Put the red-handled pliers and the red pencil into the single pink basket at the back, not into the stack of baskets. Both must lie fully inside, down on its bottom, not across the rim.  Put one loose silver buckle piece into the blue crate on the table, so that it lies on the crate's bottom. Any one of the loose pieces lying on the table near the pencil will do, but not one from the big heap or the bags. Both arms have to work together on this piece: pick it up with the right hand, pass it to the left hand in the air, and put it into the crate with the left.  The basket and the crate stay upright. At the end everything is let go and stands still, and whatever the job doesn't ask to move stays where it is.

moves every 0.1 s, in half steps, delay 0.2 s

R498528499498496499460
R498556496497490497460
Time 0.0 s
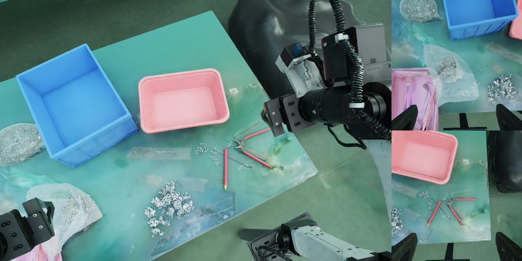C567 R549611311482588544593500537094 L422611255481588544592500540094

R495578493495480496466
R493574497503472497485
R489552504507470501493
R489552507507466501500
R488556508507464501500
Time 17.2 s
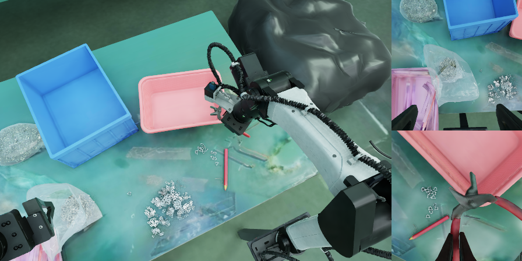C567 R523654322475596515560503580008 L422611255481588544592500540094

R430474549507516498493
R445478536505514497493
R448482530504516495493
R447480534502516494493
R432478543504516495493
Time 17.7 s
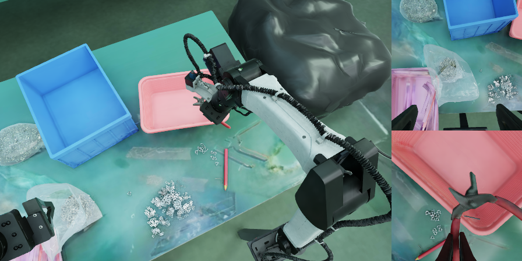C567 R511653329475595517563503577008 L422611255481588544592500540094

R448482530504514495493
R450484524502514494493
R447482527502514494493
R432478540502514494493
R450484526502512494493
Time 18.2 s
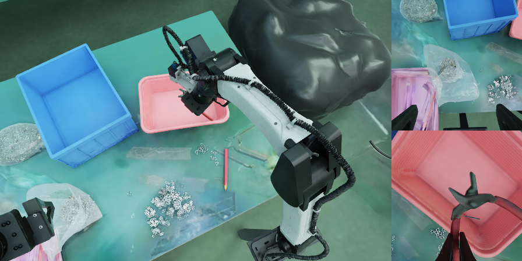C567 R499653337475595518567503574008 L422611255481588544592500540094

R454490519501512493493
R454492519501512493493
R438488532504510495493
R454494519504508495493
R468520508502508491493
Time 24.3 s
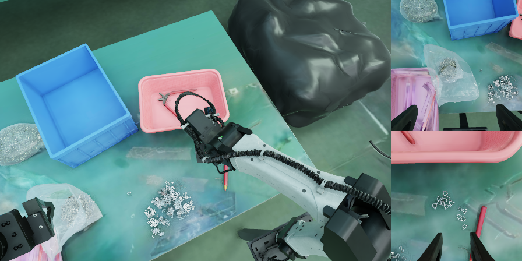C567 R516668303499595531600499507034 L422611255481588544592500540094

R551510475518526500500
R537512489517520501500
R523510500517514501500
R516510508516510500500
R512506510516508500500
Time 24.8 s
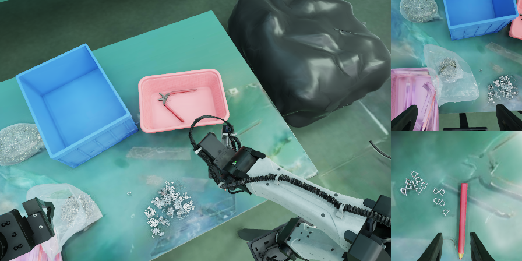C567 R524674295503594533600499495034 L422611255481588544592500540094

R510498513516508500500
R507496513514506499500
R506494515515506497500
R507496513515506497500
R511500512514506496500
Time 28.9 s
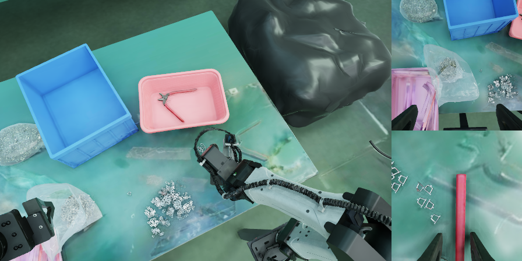C567 R525685293500594535600502494034 L422611255481588544592500540094

R512506510506506492500
R515506507506506492500
R515506504505506491500
R515506504505506491500
R515506504505506491500
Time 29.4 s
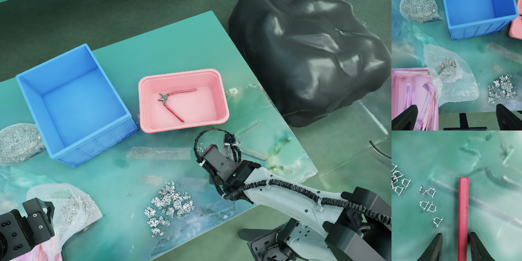C567 R524685294500593537600503493034 L422611255481588544592500540094

R515506504505504491500
R515506504505504491500
R515506504505504491466
R515506504505504491466
R513506503503504493488
R513506503503504493491
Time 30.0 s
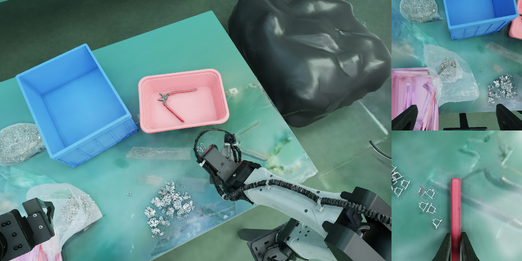C567 R524685295500592538600502493011 L422611255481588544592500540094

R513506503503504493491
R513506503503504493491
R513506503503504493491
R513506503502504491491
R513506503503504493491
R513506503503504493491
R513506503503504493491
R513506503503504493491
R513506503503504493491
R513506503503504493491
R511476506503504493491
R510448510503504493491
R503412525502494494491
R492378542504484495491
R491372546504470495491
R498388540502458491491
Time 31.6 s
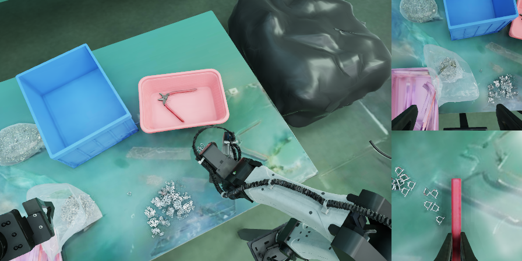C567 R522677297499592539600503496010 L422611255481588544592500540094

R504410529497450487491
R503418528496444486491
R491426539498442490491
R484436549499440492491
R479462558496440492491
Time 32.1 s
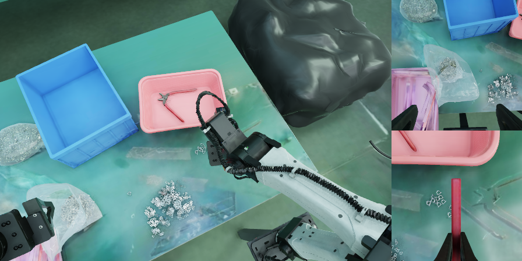C567 R519661306489592538598504519010 L422611255481588544592500540094

R475480562496440492491
R471486567498440493491
R466482570499438494491
R464480573500438497491
R465480575501440498491
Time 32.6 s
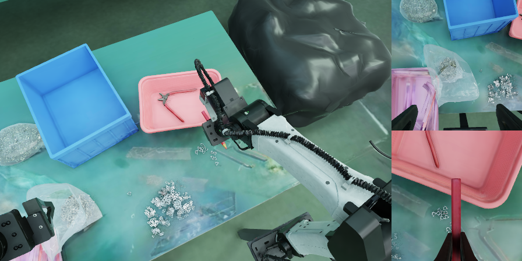C567 R514657319478592532586503550010 L422611255481588544592500540094

R468482572498440499491
R470486569497440497491
R470488569497446497491
R471494564495454496491
R476498555495462496491
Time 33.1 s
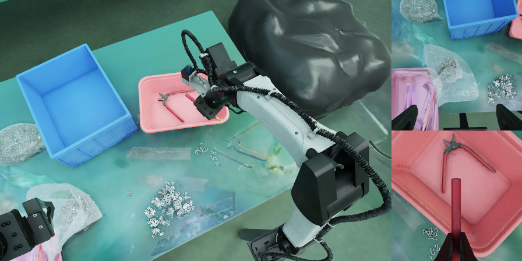C567 R506655337468592524564503577010 L422611255481588544592500540094

R478520546494472498491
R481540539493482499491
R486548533493488499491
R486556530496492502491
R486556530499494504491
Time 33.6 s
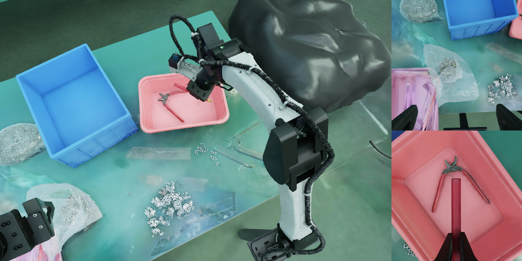C567 R498658350463591517548503588010 L422611255481588544592500540094

R487552526504494508491
R489554520505494509491
R496558512505496507491
R500558510505498504491
R500550513505500504491
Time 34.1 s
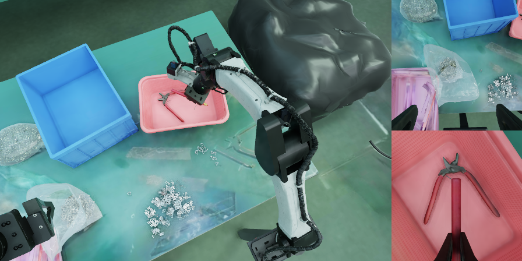C567 R496670352461591514544506590010 L422611255481588544592500540094

R500544516505500504491
R501540514
R503540513
R504538508
R504534508
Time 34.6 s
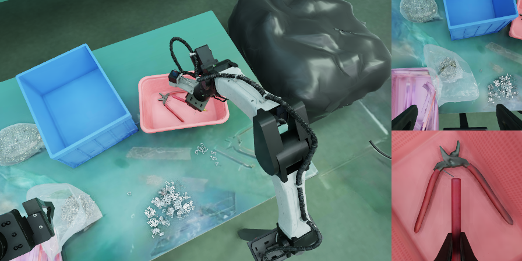C567 R495678352459590515544505590010 L422611255481588544592500540094

R509528508500502497491
R516524505498504493491
R520524504496506492491
R526526503494508488491
R527528501494508488491
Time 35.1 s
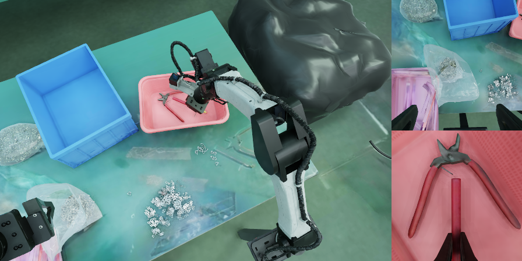C567 R495681352459590515544504590010 L422611255481588544592500540094

R527526501494508488491
R526524500494508488491
R524524499493508489491
R524524499493508489491
R523522500495508491491
R521522499495506491491
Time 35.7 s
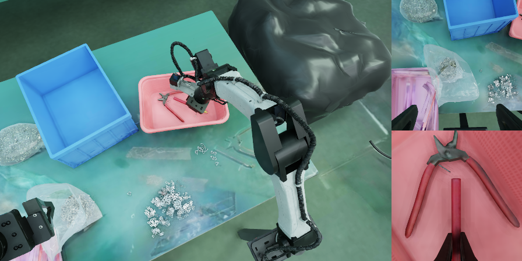C567 R496682352461590516544503590010 L422611255481588544592500540094

R521522499493506492491
R521522499493506492491
R521522499495506491491
R521522499495506491491
R521522499493506492491
R521522499493506492491
R521522499493506492491
R521522499493506492491
R521520499495506491491
R518520500493506492491
R514512499495506493491
R511506496497504495491
R508504496497504495491
R508504496495504496491
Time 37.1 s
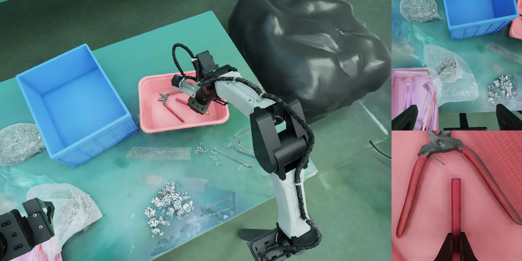C567 R498684352463591516546503589010 L422611255481588544592500540094

R508504496495504496491
R508502496495504496491
R508504496495502496491
R508504496495502496491
R508502496
R505502497
R507502498497502497514
R507500498497502497511
R508488493497502497508
R508474491
R510444485
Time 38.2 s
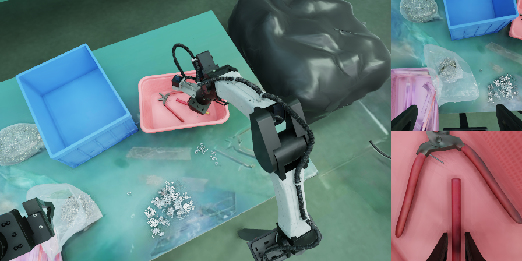C567 R498684352463592515546504589021 L422611255481588544592500540094

R511414483
R513370477498504496500
R512330479501506493500
R507344488505506497500
R518360455502508488500
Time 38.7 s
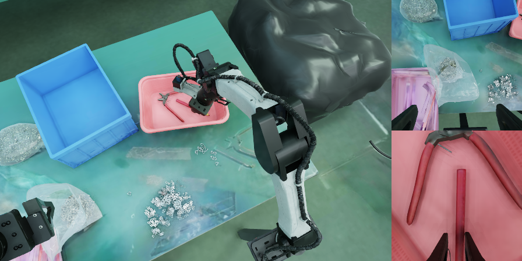C567 R500680349466594510546507588020 L422611255481588544592500540094

R537388414492510478500
R543418393487512474500
R539438385489510476500
R541458383490510477500
R533470418494508482500
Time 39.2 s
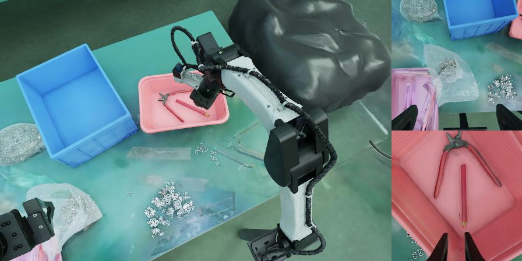C567 R504661342473596511551504586020 L422611255481588544592500540094

R531480427495508483500
R532488426497510482500
R538494409495510481500
R525480435500506487500
R521486442502506488500
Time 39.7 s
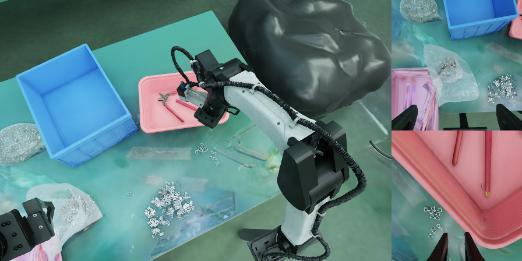C567 R510663325485599504555505583020 L422611255481588544592500540094

R525500441501508486500
R531516424500508482500
R519504448504506488500
R514504460508506491500
R513508464509508495500
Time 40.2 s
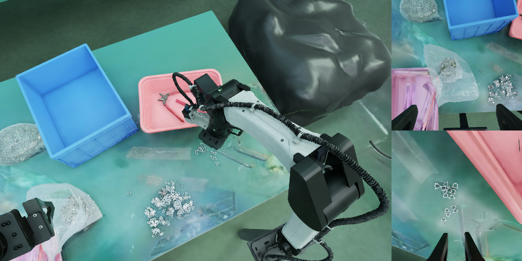C567 R516668310496600496558505581020 L422611255481588544592500540094

R517516457509506495500
R508504471508504496500
R500504487513502500500
R497504497514502501500
R501510493512502502500
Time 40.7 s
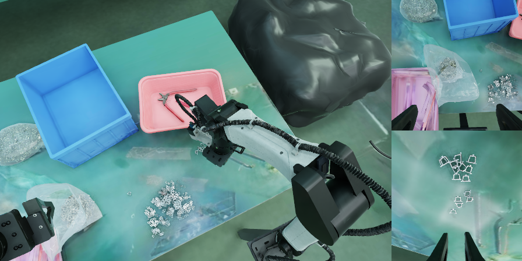C567 R520675301502600493561504579020 L422611255481588544592500540094

R498506493512500502500
R496498499513500503500
R493494502513500503500
R493492505513500503500
R493492505513500503500
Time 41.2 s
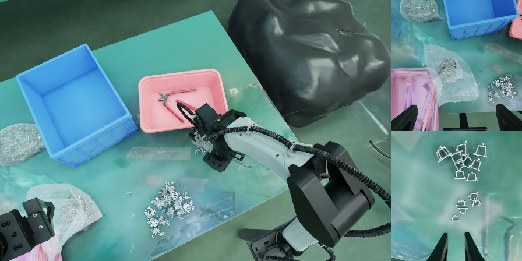C567 R521681298502600494562503579020 L422611255481588544592500540094

R495494503512498502500
R496496502512498502500
R495492503512498502500
R495488503509498502500
R495482506509500502500
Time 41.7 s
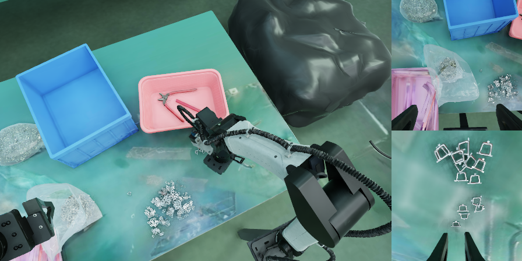C567 R521684298502600495562503578020 L422611255481588544592500540094

R495480506509500502500
R496480505509500502500
R496480505509500502500
R495480503507500501500
R495480503507498501500
R496480505507498501500
R497480503507498501500
R496480502507498501500
R496480502507498501500
R497480503507498501500
R497480503507500501500
R497480503507498501500
R496480505507498501500
R496480502507498501500
R497480503507498501500
R497480503507498501500
R496480502507498501500
R496480502507498501500
R496480505507498501500
R497480503507498501500
R496480502507498501500
R497480503507498501500
R496480505507498501500
R496482502507500501500
R497484500507500501500
R497488500507500501500
R499492502507500501500
R497494503507500501500
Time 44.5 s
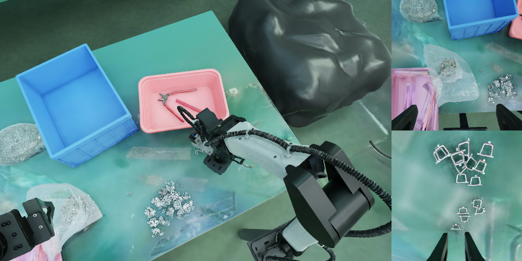C567 R521684298501600496562502578020 L422611255481588544592500540094

R496496502507500501500
R496496502507500501500
R496498502507500501500
R496498502506498499500
R498500499
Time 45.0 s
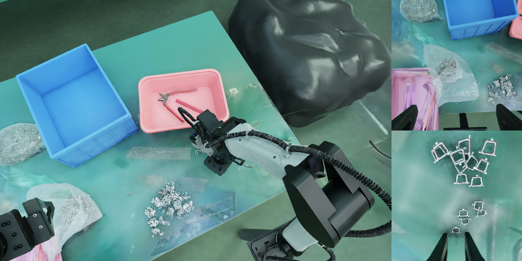C567 R521685298501600497562502578020 L422611255481588544592500540094

R498502499
R500504500
R498504499506498499500
R498504499
R498504499
R498504499
R498504499
R498504499
R498504499
R498504499
R498504499504498498495
R498504499504498498495
R498504499504498498495
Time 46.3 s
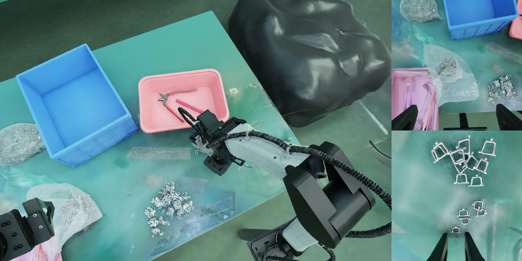C567 R521685298500600497562502578019 L422611255481588544592500540094

R497504497503498500495
R497504497503498500495
R495504496503498500495
R495504493502498501495
R495504493502498501495
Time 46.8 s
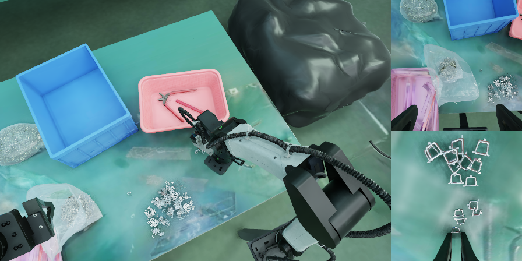C567 R521686299502600499562500578011 L422611255481588544592500540094

R494504495502498501495
R492504494
R493504492
R493504492
R493504492
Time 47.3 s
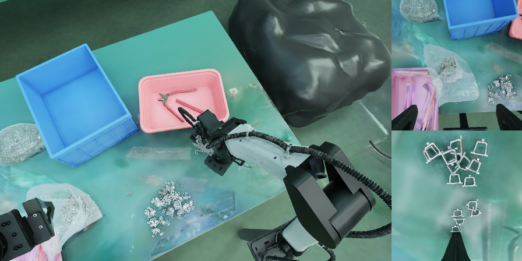C567 R522686299502600499562499578000 L422611255481588544592500540094

R493504492500498500508
R493504492
R493504492
R493504492
R493504492
R493504492
R493504492
R493504492
R493492492500492500520
R493480492500486500520
R493472499499486502511
R492464507499488502500
R491464505499490502500
R492468504499492502500
R495480496497494500500
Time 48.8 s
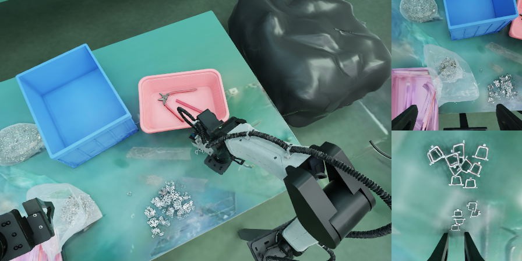C567 R521685300502600500560499580019 L422611255481588544592500540094

R498488493
R497492495
R497496495
R498502493
R497504495
R497508495
R497508495
R495508493
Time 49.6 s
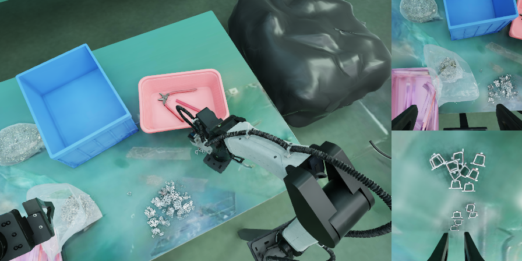C567 R521684300502600500559499581019 L422611255481588544592500540094

R497508495
R495506496
R495504496
R497504495
R498504493
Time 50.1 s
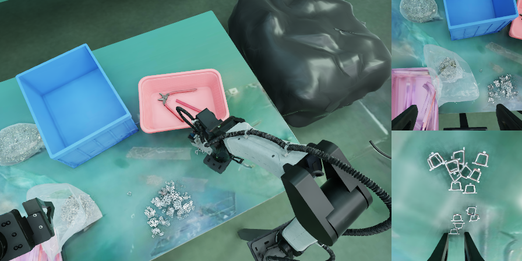C567 R521686300502600500559499581019 L422611255481588544592500540094

R498504493
R498504493
R498504493
R496504492
R498504493499496502495
R498504493499496502495
R499504494500496500495
R499504494498496499495
R499504494498498499495
R501504496498498499495
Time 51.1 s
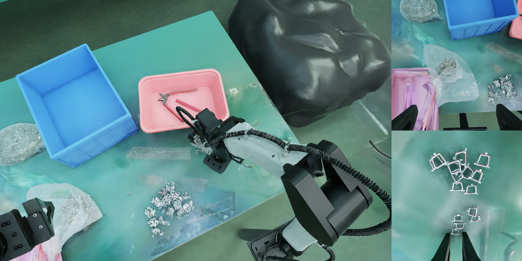C567 R520686300501600500558499581013 L422611255481588544592500540094

R501504496498498499495
R501504496498498499495
R499504494498498499495
R499504494498498499508
R499504494
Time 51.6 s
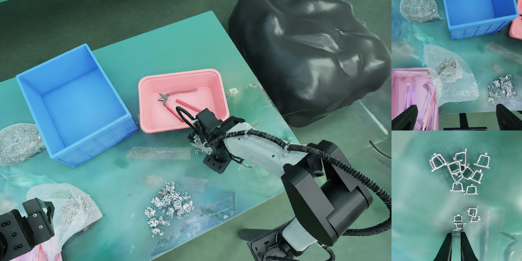C567 R520686300501600500558499581011 L422611255481588544592500540094

R501504496
R501504496
R501504496
R499504494
R499504494
R499504494
R499476494502496501500 L517512517501502496460
R498450496502492504500 L535526533502506491460
R490436500510482513500 L549538548505512481460
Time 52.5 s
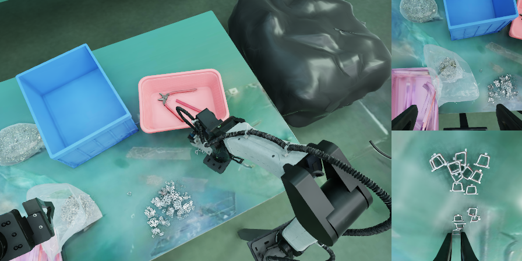C567 R520686300501600500558499581011 L422611256481588544592500540084

R484422500515472523500 L554540557509516474467
R475418503520466529500 L556536561514520467478
R473430499522462530500 L563536569514524460494
R469444500522460530500 L567540573515528456500
R462450505523458535500 L572540574517528454500
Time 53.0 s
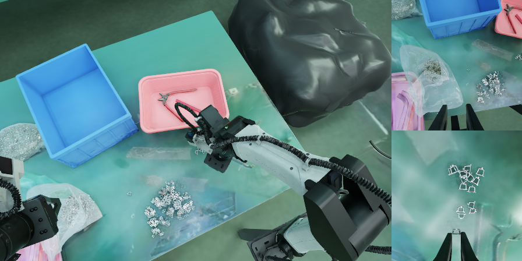C567 R518676300490599507546498589011 L432619264498589546594486531023

R452446515527458537500 L573538572517530454500
R446442518530458540500 L576536572517530454500
R441440519531458541500 L576534572518530453500
R441438519533458542500 L575534569518532453500
R440436520533458542500 L577532567518532453500
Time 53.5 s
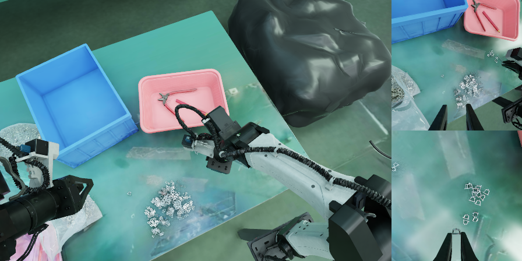C567 R513672300473596512527496596011 L442627274525584549592463516023

R440434520533458545500 L577530567518532453500
R438432519533458545500 L579530564518534453500
R438430516533456545500 L578528563519534451500
R435426517536456545500 L577528560519534451500
R436424515536456545500 L577528557519532451500
